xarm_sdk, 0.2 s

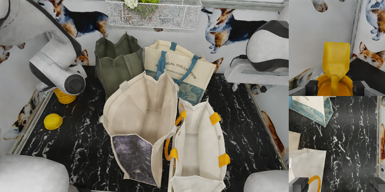R 329 -309 316, -1 0 -100, 0 -100 0, 78. L 484 440 162, 61 61 -51, 71 -70 2, 45. Camera -67 31 717, 64 1 -77, 5 -100 3
right.set_servo_cartesian([329.4, -309.4, 315.7, 179.7, 0.5, 0.0])
right.set_gripper_position(850)
left.set_servo_cartesian([483.7, 439.5, 161.8, 177.3, -59.5, 47.8])
left.set_gripper_position(485)

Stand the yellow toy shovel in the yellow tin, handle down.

left.set_servo_cartesian([479.8, 439.9, 179.7, 178.7, -59.6, 48.1])
left.set_gripper_position(508)
